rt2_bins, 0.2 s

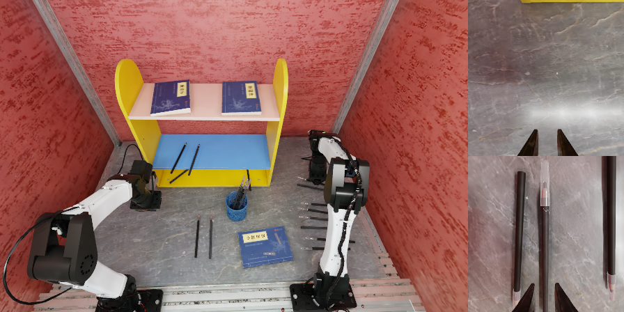R 421 -398 54, -6 -18 -98, -96 28 1, 19. L 310 281 79, 23 0 -97, -1 -100 0, 19. Camera -125 -22 855, 66 -2 -75, -3 -100 0

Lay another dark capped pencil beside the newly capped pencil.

0 128 128 128 128 128 128 203 128 128 128 128 128 128 202
